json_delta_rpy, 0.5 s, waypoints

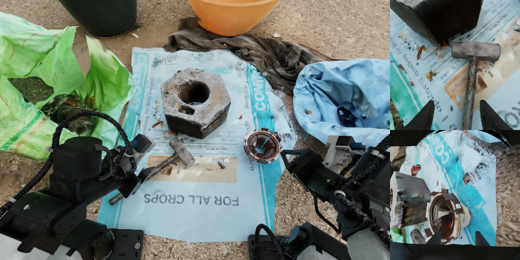R 210 -243 87, 71 25 -66, -37 -66 -65, 45. L 194 143 85, 59 -38 -71, -66 -73 -16, 56. Camera 36 -17 556, 48 5 -88, 4 -100 -3

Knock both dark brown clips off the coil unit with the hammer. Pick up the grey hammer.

{"right": {"position": {"x": 11.3, "y": 1.3, "z": 16.5}, "rotation": {"roll": 1.3, "pitch": -5.3, "yaw": 0.2}, "grip": 0.47}, "left": {"position": {"x": -1.0, "y": -20.6, "z": -14.3}, "rotation": {"roll": -0.7, "pitch": -5.4, "yaw": -6.5}, "grip": 0.59}}
